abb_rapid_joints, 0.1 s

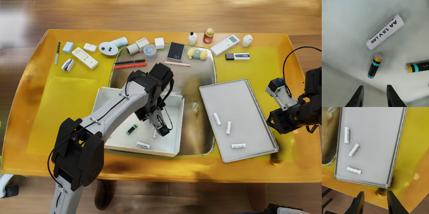R joints -13 80 70 -65 -9 -30, 288 -346 165, 28 10 -95, 33 -94 -1, 36. L joints -37 132 113 -66 -7 114, 390 47 54, 15 4 -99, -49 87 -3, 35. Camera 36 21 818, 44 -3 -90, -6 -100 0
T_ROB_R: MoveAbsJ [-12.6,80.4,70.4,-65.3,-9.2,-30.5], vmax, fine, tool0;
T_ROB_R: g_MoveTo 35.5;
T_ROB_L: MoveAbsJ [-36.8,131.7,112.9,-65.7,-7.2,114.2], vmax, fine, tool0;
T_ROB_L: g_MoveTo 35.2;

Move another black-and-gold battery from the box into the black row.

T_ROB_R: g_MoveTo 35.8;
T_ROB_L: MoveAbsJ [-37.7,132.3,112.5,-65.2,-7.2,115.3], vmax, fine, tool0;
T_ROB_L: g_MoveTo 36.2;
